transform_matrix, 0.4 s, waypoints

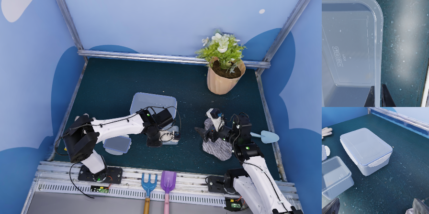R 231 -156 189, 59 70 -41, 76 -65 -1, 89. L 160 42 90, 4 -21 -98, -100 0 -4, 6. Camera -192 21 987, 52 2 -85, 8 -100 2
right matrix: 0.269 0.763 0.588 0.231 0.308 -0.647 0.698 -0.156 0.913 -0.007 -0.409 0.189; gripper: 0.089
left matrix: -0.004 -0.999 0.037 0.160 -0.977 -0.005 -0.214 0.042 0.214 -0.037 -0.976 0.090; gripper: 0.006

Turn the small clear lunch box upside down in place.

right matrix: 0.046 0.931 0.362 0.212 0.172 -0.364 0.915 -0.116 0.984 0.020 -0.177 0.213; gripper: 0.091
left matrix: -0.009 -1.000 0.022 0.156 -0.653 -0.011 -0.757 0.019 0.757 -0.022 -0.653 0.153; gripper: 0.000
